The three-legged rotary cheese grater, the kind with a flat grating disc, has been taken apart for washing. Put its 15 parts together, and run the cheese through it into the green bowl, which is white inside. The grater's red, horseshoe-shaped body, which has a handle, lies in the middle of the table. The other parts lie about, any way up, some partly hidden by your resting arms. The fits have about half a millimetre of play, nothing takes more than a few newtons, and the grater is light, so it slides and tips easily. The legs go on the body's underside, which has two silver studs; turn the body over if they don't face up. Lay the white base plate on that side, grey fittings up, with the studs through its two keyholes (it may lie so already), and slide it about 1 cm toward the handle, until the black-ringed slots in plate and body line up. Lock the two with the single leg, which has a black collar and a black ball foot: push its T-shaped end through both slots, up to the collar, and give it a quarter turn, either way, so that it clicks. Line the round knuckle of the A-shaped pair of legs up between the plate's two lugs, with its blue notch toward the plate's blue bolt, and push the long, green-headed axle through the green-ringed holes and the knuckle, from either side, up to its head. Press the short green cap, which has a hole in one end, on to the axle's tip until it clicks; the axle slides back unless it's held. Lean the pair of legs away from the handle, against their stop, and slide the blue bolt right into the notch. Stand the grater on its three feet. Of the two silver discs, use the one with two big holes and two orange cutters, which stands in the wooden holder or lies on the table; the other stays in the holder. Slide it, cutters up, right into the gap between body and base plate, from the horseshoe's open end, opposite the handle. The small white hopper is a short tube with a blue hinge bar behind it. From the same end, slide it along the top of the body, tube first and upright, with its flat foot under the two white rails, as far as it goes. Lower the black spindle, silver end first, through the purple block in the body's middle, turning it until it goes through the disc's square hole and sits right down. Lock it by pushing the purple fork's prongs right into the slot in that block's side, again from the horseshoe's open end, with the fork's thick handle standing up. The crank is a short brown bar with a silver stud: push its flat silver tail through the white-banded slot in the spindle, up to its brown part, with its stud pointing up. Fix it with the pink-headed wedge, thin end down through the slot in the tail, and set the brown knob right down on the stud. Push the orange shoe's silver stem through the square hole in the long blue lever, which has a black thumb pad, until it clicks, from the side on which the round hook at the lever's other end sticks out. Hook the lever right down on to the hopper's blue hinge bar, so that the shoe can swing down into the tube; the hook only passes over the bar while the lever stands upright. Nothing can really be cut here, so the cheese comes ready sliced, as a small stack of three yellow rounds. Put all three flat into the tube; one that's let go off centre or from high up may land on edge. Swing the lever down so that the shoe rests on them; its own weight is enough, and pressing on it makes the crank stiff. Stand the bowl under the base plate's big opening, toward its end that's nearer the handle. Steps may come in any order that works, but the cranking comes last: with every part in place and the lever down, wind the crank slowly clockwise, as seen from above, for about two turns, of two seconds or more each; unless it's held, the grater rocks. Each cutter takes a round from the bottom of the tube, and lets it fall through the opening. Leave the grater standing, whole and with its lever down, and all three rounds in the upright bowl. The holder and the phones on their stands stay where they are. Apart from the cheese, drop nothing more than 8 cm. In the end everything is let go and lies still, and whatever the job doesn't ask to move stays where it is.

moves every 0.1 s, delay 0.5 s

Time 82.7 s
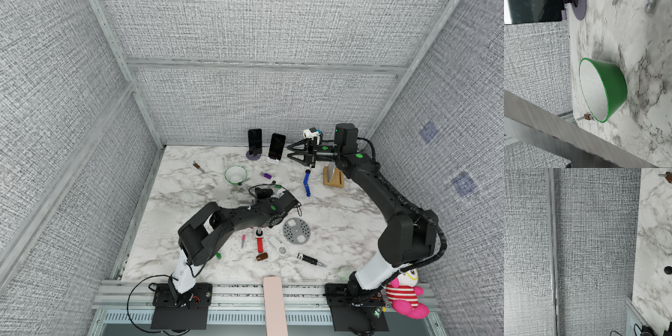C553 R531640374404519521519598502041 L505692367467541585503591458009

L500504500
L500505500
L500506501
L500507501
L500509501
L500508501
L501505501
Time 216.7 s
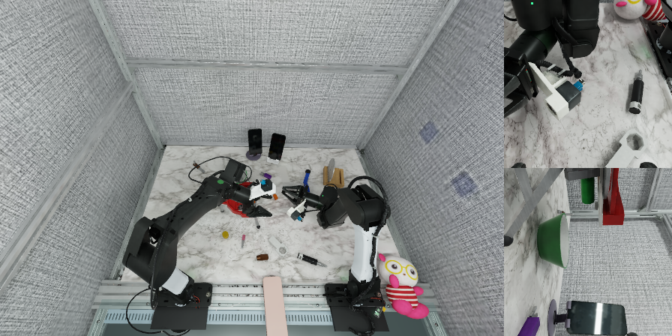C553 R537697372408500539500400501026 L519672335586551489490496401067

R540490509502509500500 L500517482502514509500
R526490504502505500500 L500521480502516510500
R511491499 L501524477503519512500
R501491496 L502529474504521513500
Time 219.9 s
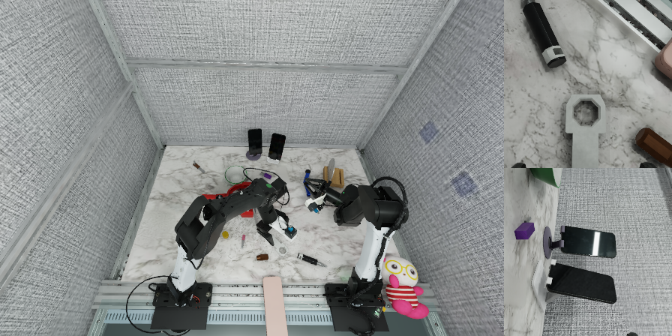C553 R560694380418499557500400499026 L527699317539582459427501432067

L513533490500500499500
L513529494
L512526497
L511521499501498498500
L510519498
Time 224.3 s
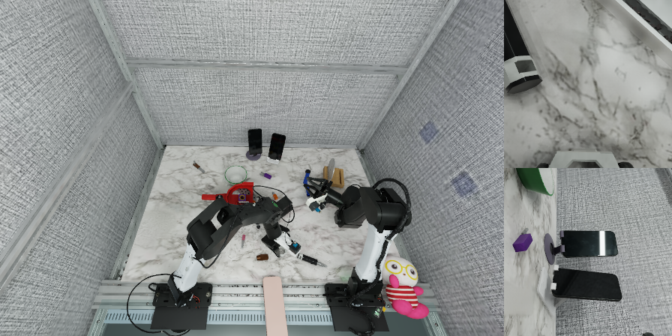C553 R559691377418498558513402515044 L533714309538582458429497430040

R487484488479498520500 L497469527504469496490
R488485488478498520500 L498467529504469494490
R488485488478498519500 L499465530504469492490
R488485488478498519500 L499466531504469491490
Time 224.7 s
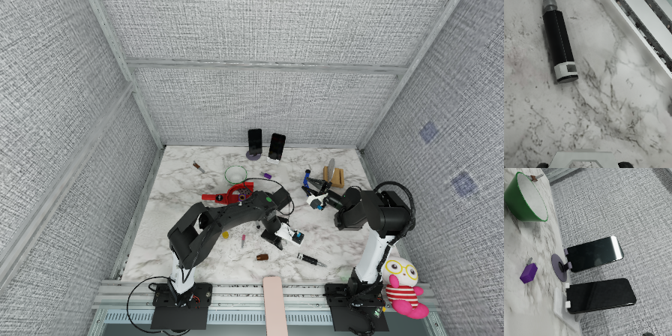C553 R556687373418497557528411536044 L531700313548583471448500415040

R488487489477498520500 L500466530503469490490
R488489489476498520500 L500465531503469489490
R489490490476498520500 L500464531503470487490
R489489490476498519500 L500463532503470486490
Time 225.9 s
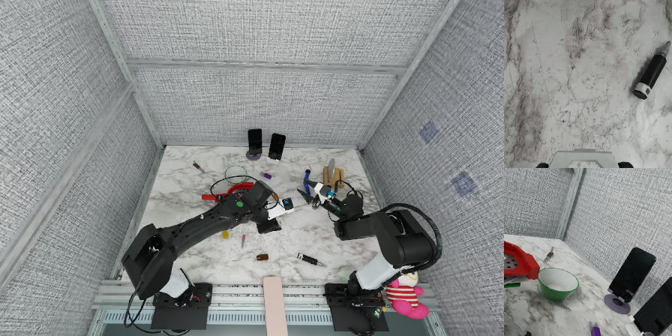C553 R547672361419490558558473577044 L525683327566574512526492404040

R490493491475499519500 L499454532502473475490
R490493491475499519500 L499453532502474474490
R490493491475498519500 L498452532502475473490
R490493491475498519500 L497451532502475472490
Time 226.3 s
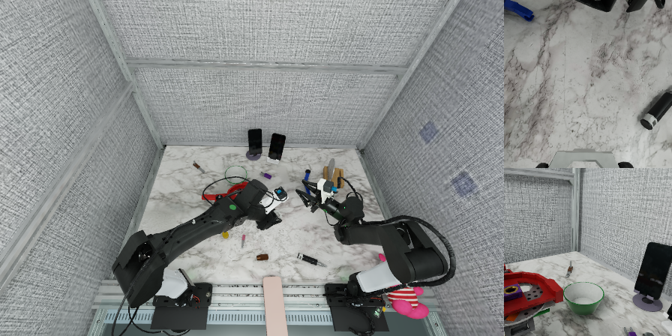C553 R544668356419489558558501581044 L524678332570566525547483414040

R490492491476499518500 L496450532503476471490
R490493491476499518500 L496448531503477470490
R490493491476499518500 L495447530503478469490
R491494491476499518500 L494446529503478468490
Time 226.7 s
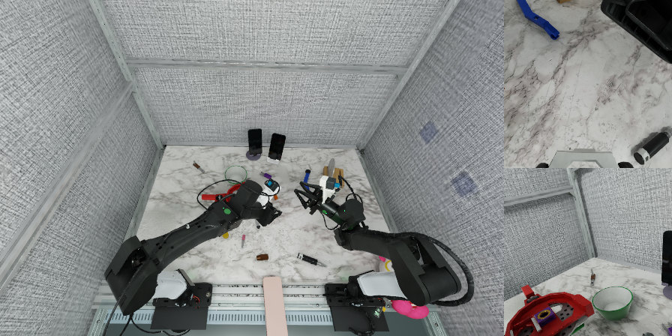C553 R541664352421488560554530578044 L523674337573557537561468428040

R490494491475499518500 L493446529503479467490
R490492491476499518500 L492445528503479467490
R490490492476499518500 L492444528503480466490
R490488493477499518500 L491444527503481465490
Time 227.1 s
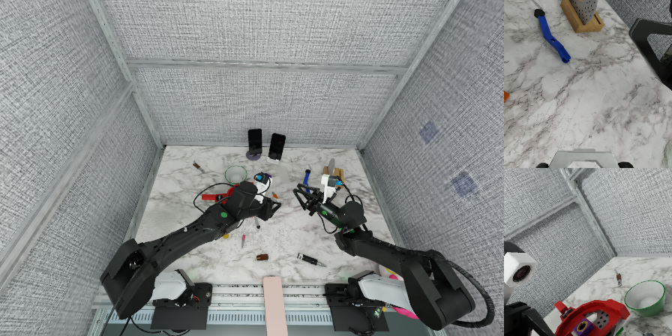C553 R539659348422488561545555570044 L522671342575546548567452443040

R490485493478499519500 L490446526503482465490
R489481493479499519500 L489449526503483465490
R489479493480499519500 L489452525502484465490
R489478493480499519500 L489454525502485464490
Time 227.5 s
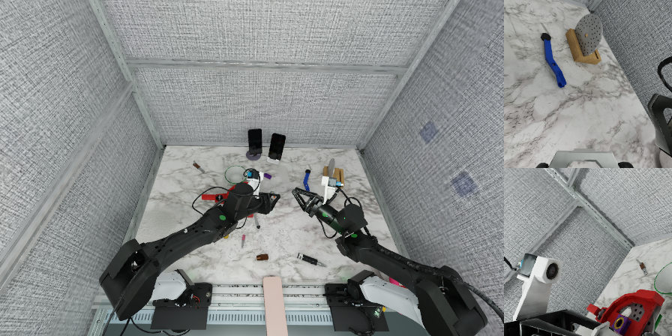C553 R536657344423490562533577554044 L521666347574534558563434458040

R492482496486500514500 L488453524502486464490
R495487500492500509500 L487452522503487464490
R497490502497501505500 L487454517505489471490
R497489502 L486456515506490472490
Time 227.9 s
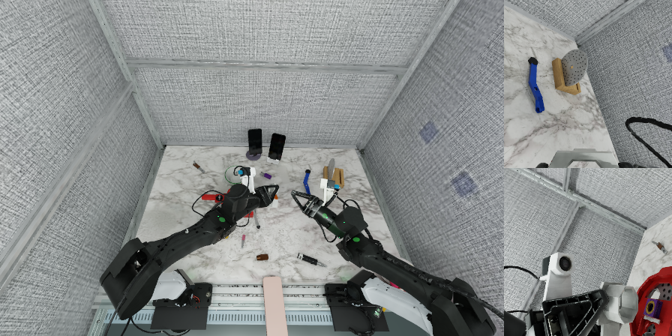C553 R533654340423492564519592534044 L520661352572518567549418470040

R496487501503499502500 L486459514506491473490
R495486500504499502500 L486462515505491473490
R495487500504499501500 L485464514505491473490
R497490500504499501500 L485463513505491473490
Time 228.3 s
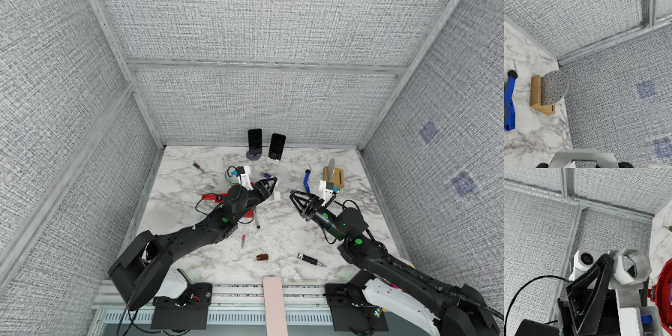C553 R532653339425494565510598519044 L519658356569506573530407480040

R499493500503500501500 L484462513505492472490
R500496500 L484464510506493477490
R500497500 L485465507508493482490
L486466504509494487490
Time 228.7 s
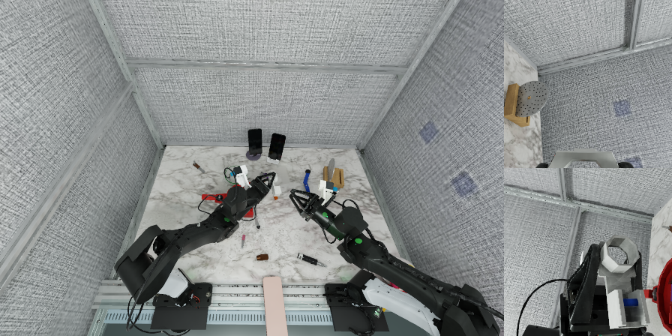C553 R532652339425494565508598519044 L518655359565497576514402484040

L487469503509494489490
L488472503508495491490
L488474503507495492490
L490477502507496493490
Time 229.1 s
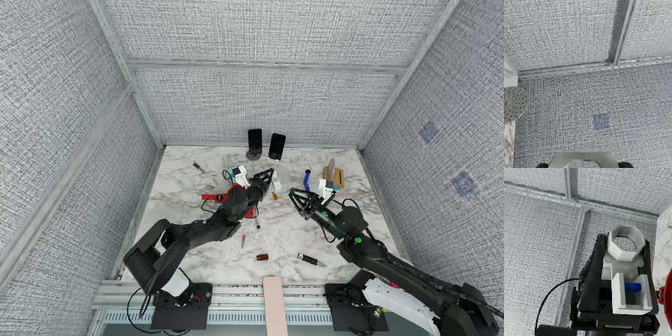C553 R531650339425492565507598521044 L518654362562489578500401486040

L492480500506497494490
L495483499505498495490
L497489499503499497490
L499493499
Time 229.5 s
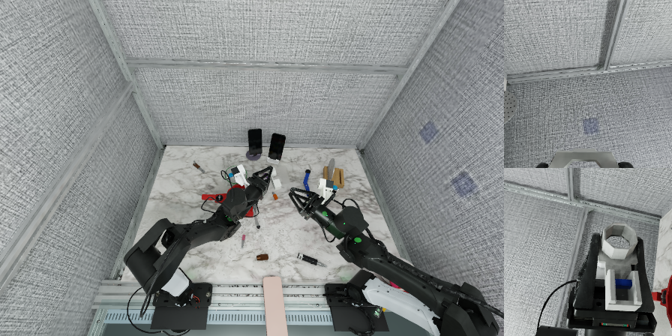C553 R531650339425491565507597522044 L516651363560485579496401484040

L500496499
L500497499
L500498499
L500498499
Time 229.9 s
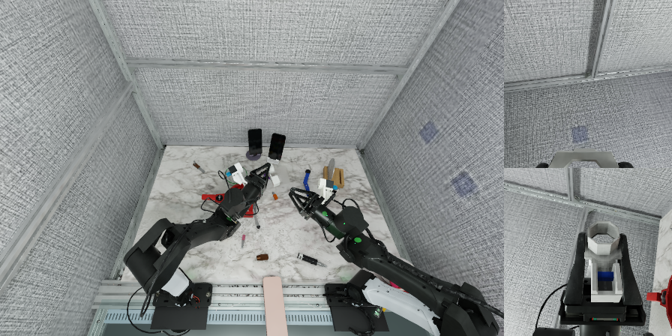C553 R531650339425491565507597522044 L515647363556478580492403479040

L500498499
L500498499
hold
hold
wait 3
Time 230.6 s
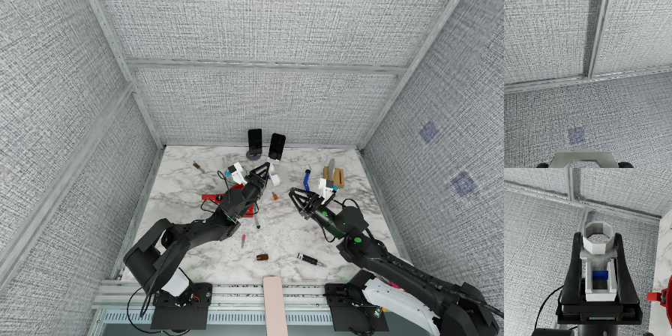C553 R531650339425491565507597522044 L514646363556477580491403478040

hold
R493500506
R487499512500500499500
R481496517
R481488518503500500500
R485482514505500502500
R488483512505501502500
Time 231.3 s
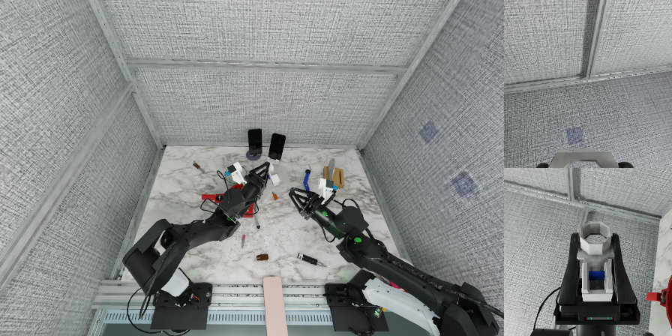C553 R531650339425491565507597521044 L514646363556477580491403478040

R490485510505501502500
R491487510504501502500
R495487507504501502500
R495488506503500502500 L502500498
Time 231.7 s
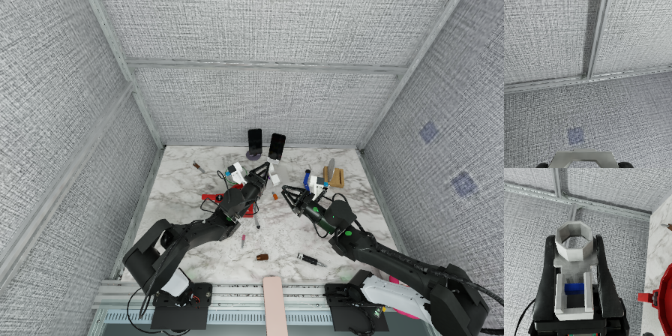C553 R524653345424496565511598519044 L514646363556478580492403479040

R495487506503500502500 L503500498
R493487507503500502500 L503500498
R492487508503500502500 L504500497
R493487507504500503500 L507500495501503501490
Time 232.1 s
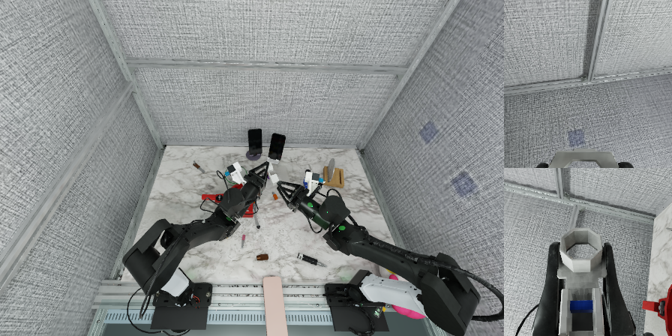C553 R521652347424495565511597520044 L513646364554478581492403479040

R495487505504500503500 L509500494501504501490
R496487503503500502500 L510499492501505501490
R497487502503500502500 L511500492501506501490
R497487502503500502500 L511499492501506501490
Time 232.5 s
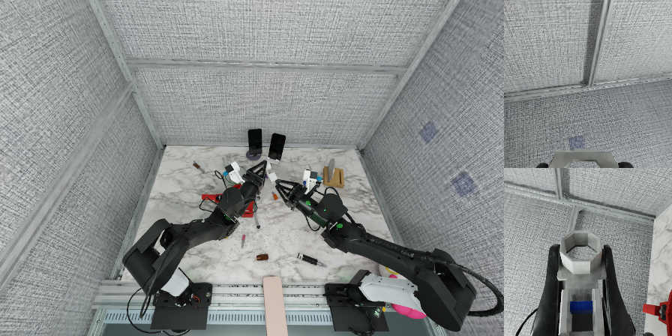C553 R520652349424496565511597520044 L511646365552478583492403479040

R497487502503500502500 L511499492501506501490
R497487502503500502500 L510500492501506501490
R497487502503500502500 L510499492501506501490
R497487502503500502500 L510499492501506501490
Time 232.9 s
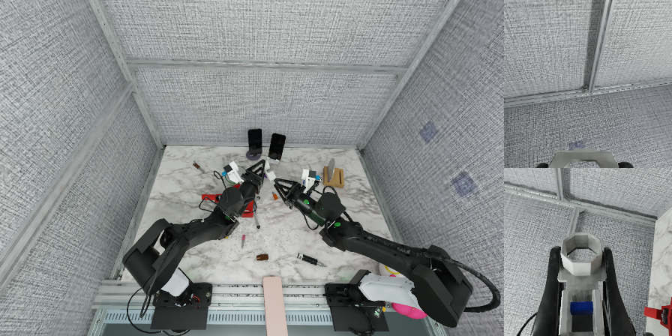C553 R519652349425495565511597520044 L510646366550478584492403479040

R497487502503500502500 L510499492501506501490
R497487502503500502500 L510499492501506501490
R497487501503500502500 L511500492501506501490
R497487502503500502500 L510499492501506501490
R497487502503500502500 L510499492501506501490
R497487502503499502460 L511500492501506501490
R497487501503499502460 L511500492501506501490
R498493502501500501478 L510497492502506500490
R498502504 L511496491502506500490
R498502504 L510496491502506500490
R499501504 L510496492502506500490
R499501504 L510496492502506500490
R499501504 L510496491502506500490
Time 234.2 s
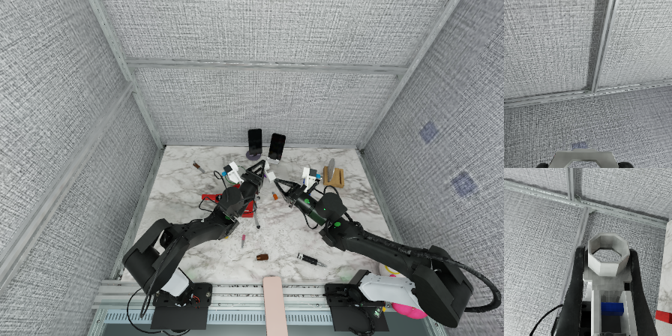C553 R519648349424490564508597524000 L510647366550479584493402480040

R499501504 L510496491502506500490
R499501504 L510496491502506500490
R499501504 L510496492502506500490
R499501504 L510496492502506500490
R498501504 L510496491502506500490
R499501504 L510496491502506500490
R499501504 L510496491502506500490
R499501504 L510496492502506500490
R499501504 L510496492502506500490
R499502504 L510496492502506500490
R499501504 L510496491502506500490
R504502499499500500540 L510496491502506500490
R508502495500500500540 L510496492502506500490
R509500493501500501540 L511499492501506501490
R511502490501500501519
R512503489500500501512 L482500516499491499490
R513502489 L477500520499488498490
R510502493 L482500516498489498490
R510504493 L488500510499492498490
